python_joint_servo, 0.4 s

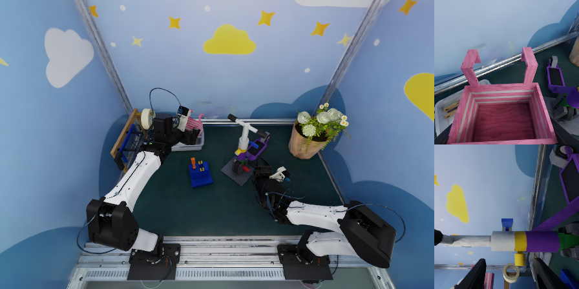R joints 49 74 24 50 46 90, 315 -128 222, 100 5 0, 0 0 -100, 50. L joints -12 83 74 -16 13 6, 433 171 310, 82 -41 -39, -45 -89 -1, 82. Camera -142 54 870, 65 0 -76, 0 -100 0
right.servo_j([0.854, 1.296, 0.413, 0.874, 0.801, 1.577])
right.gripper.move(0.050)
left.servo_j([-0.213, 1.441, 1.295, -0.280, 0.233, 0.111])
left.gripper.move(0.082)

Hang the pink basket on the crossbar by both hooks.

left.servo_j([-0.376, 1.489, 1.472, -0.444, 0.197, 0.093])
left.gripper.move(0.075)
